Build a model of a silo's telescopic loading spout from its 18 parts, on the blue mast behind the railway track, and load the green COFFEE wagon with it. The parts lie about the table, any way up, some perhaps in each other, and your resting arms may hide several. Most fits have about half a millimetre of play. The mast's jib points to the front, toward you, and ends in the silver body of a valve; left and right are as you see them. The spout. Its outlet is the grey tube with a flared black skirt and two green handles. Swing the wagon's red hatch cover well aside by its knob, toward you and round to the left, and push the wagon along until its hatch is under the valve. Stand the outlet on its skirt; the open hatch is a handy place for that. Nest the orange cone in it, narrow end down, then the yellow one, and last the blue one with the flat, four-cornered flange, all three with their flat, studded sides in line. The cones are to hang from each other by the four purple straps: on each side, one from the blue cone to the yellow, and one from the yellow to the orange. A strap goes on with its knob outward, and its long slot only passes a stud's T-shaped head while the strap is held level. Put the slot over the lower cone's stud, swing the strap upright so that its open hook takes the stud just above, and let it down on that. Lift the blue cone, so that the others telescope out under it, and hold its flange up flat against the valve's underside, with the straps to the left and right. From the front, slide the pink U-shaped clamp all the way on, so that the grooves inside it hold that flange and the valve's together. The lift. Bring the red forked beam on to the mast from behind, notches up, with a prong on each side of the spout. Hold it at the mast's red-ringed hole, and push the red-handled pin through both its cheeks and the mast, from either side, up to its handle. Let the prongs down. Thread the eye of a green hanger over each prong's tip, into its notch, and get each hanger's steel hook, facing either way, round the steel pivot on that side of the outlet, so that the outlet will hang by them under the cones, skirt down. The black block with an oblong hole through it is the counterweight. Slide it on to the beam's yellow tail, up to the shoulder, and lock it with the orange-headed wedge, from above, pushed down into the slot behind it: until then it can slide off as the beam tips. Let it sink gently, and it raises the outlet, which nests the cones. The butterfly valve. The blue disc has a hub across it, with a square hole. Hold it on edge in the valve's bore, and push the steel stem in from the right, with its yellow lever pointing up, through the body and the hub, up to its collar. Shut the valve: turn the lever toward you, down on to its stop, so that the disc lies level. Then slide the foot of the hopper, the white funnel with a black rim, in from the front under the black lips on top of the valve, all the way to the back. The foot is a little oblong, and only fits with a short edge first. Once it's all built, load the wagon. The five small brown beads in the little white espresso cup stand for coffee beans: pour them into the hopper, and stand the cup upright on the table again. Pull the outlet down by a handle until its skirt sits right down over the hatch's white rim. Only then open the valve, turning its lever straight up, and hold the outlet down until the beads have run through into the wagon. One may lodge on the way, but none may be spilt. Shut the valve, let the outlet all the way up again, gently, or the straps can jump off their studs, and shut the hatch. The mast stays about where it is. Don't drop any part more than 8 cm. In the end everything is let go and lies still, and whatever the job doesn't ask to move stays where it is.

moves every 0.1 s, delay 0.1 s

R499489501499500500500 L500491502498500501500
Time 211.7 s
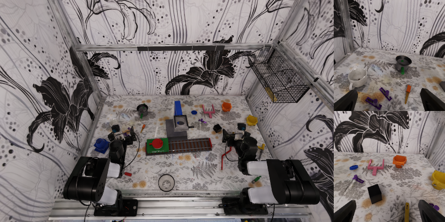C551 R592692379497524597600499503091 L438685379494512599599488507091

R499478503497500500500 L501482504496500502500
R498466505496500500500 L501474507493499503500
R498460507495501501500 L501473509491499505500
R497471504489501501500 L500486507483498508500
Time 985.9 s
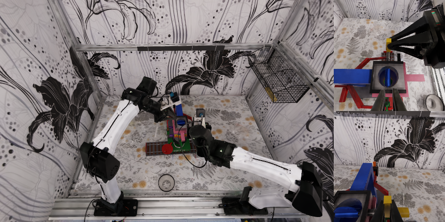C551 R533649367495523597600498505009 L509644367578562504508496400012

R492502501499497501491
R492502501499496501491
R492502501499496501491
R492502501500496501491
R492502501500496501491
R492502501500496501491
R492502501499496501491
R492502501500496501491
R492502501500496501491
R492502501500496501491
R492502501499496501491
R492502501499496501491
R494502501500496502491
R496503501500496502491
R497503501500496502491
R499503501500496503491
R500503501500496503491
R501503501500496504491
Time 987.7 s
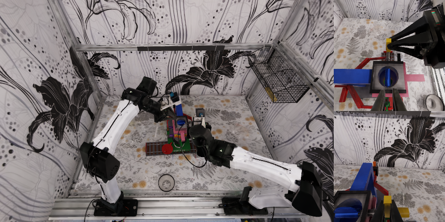C551 R532649367495524597600498506009 L509644367578562504508496400012

R501503500500497503491
R500503500500497503491
R500503500500497503491
R500503500500497504491
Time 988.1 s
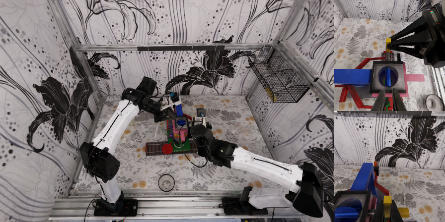C551 R533649367493524597600499507009 L509644367578562504508496400012

R499503500500498503491
R498503500500499502491
R498502500501499501491
R497502500501498500491
R497502501
R497503501501497502491
R497503500500498503491
R497503500500498504491
R496503500500499503491
R495503500500499502491
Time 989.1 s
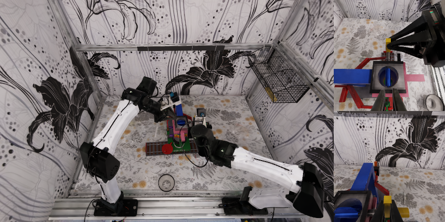C551 R533649367493524597600500507009 L509644367578562504508496400012

R494502500501499501491
R494502500501498500491
R493502500
R493502500500498501491
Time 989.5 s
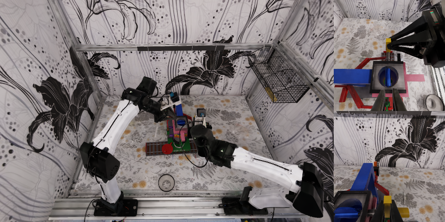C551 R533649367493524597600500507009 L509644367578562504508496400012

R493502500
R493502500
R493502501500497502491
R493502501500497502491
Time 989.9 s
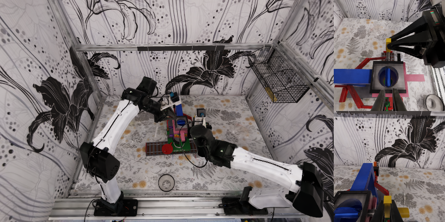C551 R533649367494523597600500506009 L509644367578562504508496400012

R493502500500497502491
R493502500500497502491
R493502501500497502491
R493502501500497502491
R493502500500497502491
R493502500500497502491
R493502501500497502491
R493502501500497502491
R493502500500497502491
R494502500
R494501500500498501491
R495501499
R496501499
R496500500
R496499500
R495500500
R494502499499497501491
R492501498499496501491
R491501498499496501491
R492499498500496502491
R493498499500497503491
R493499499500497502491
R493499500500497502491
R493500499500497502491
R493502498499496501491
R492501498499496501491
R492501498500496501491
R492500498500496502491
R493500499500497502491
R493500499500497502491
R492500499500496502491
R493500499500496502491
R493500499500497502491
R493500499500497502491
R493500499500497502491
R493500499500497502491
R493500499500497502491
R493500499500497502491
R493500499500497502491
R493500499500497502491
R493500499500497502491
R493500499500497502491
R497500499
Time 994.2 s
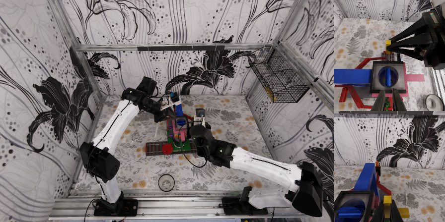C551 R531649367492524597600501508009 L509644367578562504508496400012

R497500499
R498500499
R498500499
R498500499
R498500499
R498500499
R498500499
R498500499
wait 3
R498499500
R497499500
R495500499500498501491
R494500499
R493500499499497501491
R493500498499497502491
R493499499500497502491
R494499499500497502491
R494499499500497502491
R494499499500497502491
R494499499500497502491
R494499499500497502491
R494499499500498502491
R494499499500498502491
R494499499500497502491
R494499499500498502491
R494499499500498502491
R494499499500497502491
R494499499500498502491
R494499499500498502491
R494499499500498502491
R495499498502498502491
R496499498505498502491
R497499497508499502491
R497499497509499502491
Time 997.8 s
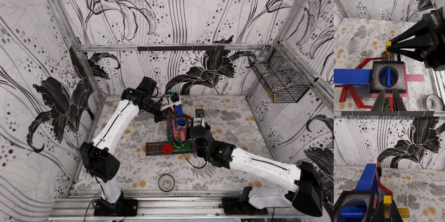C551 R531649367491521597600501509009 L509644367578562504508496400012

R498499497509499501491
R498500497509499501491
R498500498506499501514
R498500499504499500514
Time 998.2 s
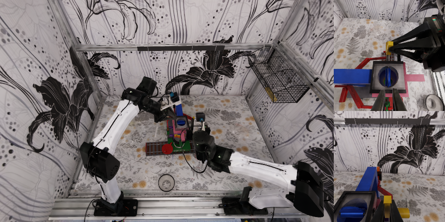C551 R531649366491512599600501509010 L509644367578562504508496400012

R499500499501500499512
R504501500500502497500
R504502500500502496500
R504502500500502496500
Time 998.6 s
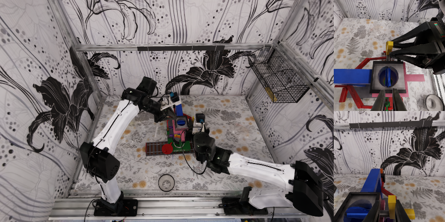C551 R529649366489509599599504511023 L509644367578562504508496400012

R505501489500502496500
R506500479500502497500
R504499473498499494500
R501495471497496492500
R495489481495490490500
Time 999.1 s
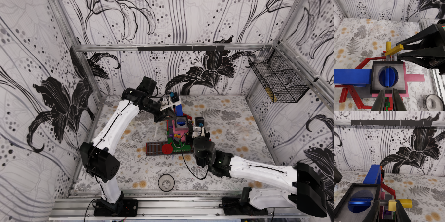C551 R529651361489511599599499512023 L509644367578562504508496400012

R489483488493485489500
R486476495492481488500
R483471497491476488500
R484469497490473489500
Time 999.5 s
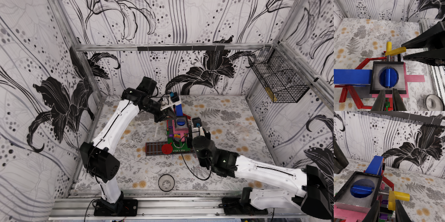C551 R529651359483522596597486520023 L509644367578562504508496400012

R485469496489471490500
R488468494489470491500
R491466493489470492500
R497465492490470493504
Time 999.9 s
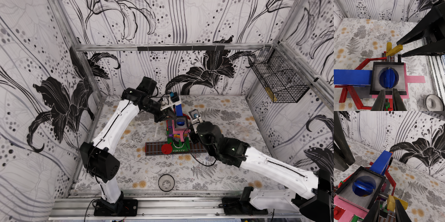C551 R529647361469540586588477542023 L509644367578562504508496400012

R505470492491471492500
R527490499490478485500
R538505501488481480500
R541510500488480480500
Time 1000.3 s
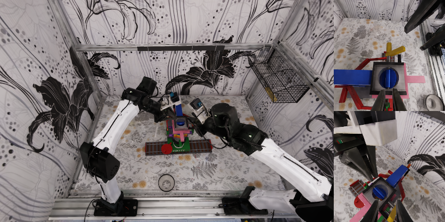C551 R526634360442546568568481571026 L509644367578562504508496400012

R542510498489479482500
R542512497491477485500
R540514497492476488500
R537518498494475492505
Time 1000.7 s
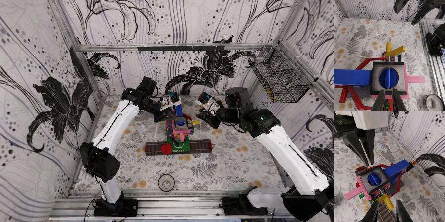C551 R535634362434557549548482586026 L509644367578562504508496400012

R534520499495474495505
R530523500497474500500
R526524501498475503500
R522527501500476507500
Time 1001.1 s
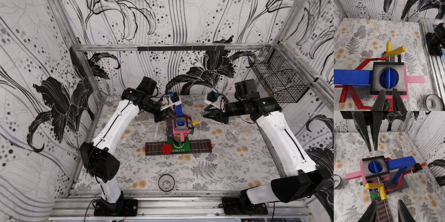C551 R542639366423557527523486596030 L509644367578562504508496400012

R518527500501478510500
R515519497501486507500
R511519494499489507500
R510520492498492506500
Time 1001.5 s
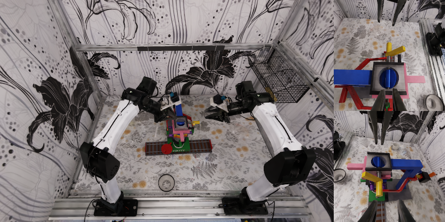C551 R544645370412546510503483599030 L509644367578562504508496400012

R510524494496493506500
R512526496494496504500
R513519496493499501500
R512516494493500501500
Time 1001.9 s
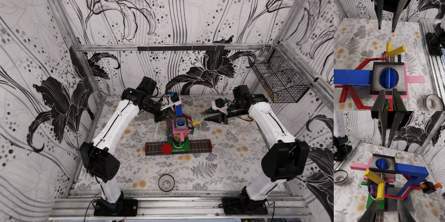C551 R543649370407536501494480598030 L509644367578562504508496400012

R511515493492500502500
R511518494491500503500
R510521496490500503500
R510520495490500503500
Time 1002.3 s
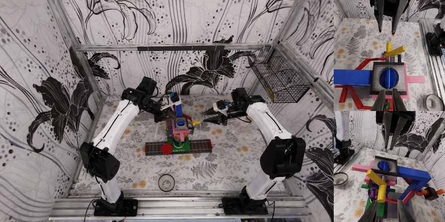C551 R542651369404528497491478597030 L509644367578562504508496400012

R511516495491501501500
R512513494491502498500
R513511494491503496500
R513511494490504494500
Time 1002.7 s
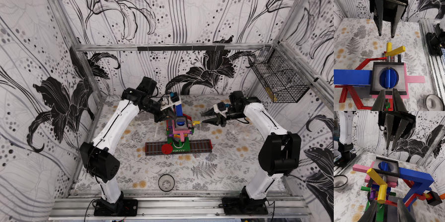C551 R541652370402521494489477597030 L509644367578562504508496400012

R513512495489504494500
R514513495489504493500
R511511495490504493500
R507511494491502494500
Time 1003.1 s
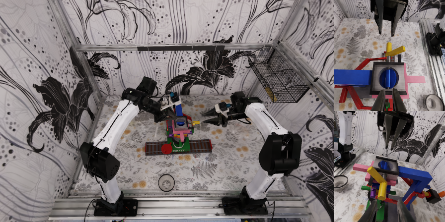C551 R543653370402521496491479597030 L509644367578562504508496400012

R503508494493501495500
R502504495495501497500
R501502497497500498500
hold
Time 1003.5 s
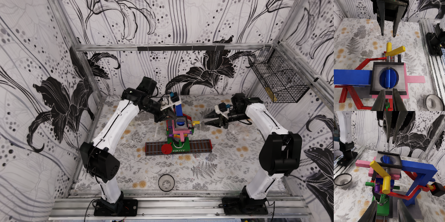C551 R545656368403525495491485598030 L509644367578562504508496400012

R500498500
R500497501
R500497502
R500497503
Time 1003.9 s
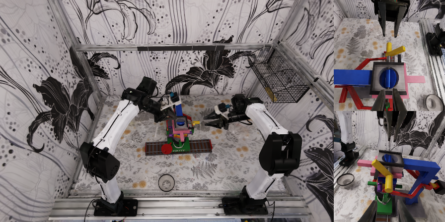C551 R545656367404526495491488599030 L509644367578562504508496400012

R500497503
R500497502
hold
hold
